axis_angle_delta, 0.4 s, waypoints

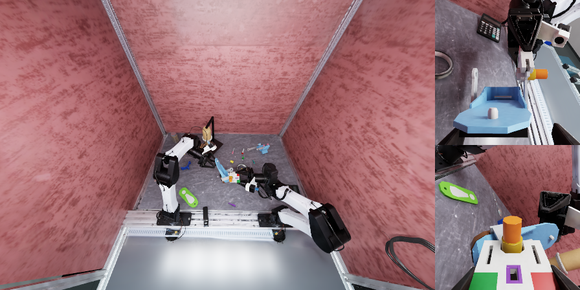R 191 -72 194, 8 99 -13, 53 7 85, 63. L 270 71 217, -36 -86 -35, -84 14 53, 80. Camera -130 52 873, 64 0 -77, 1 -100 1

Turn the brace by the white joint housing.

right position: 0.0 0.0 0.0; gripper: 2.2
left position: 0.1 0.5 -0.9; rotation: 0.89 0.07 -0.46 2.8; gripper: 8.0
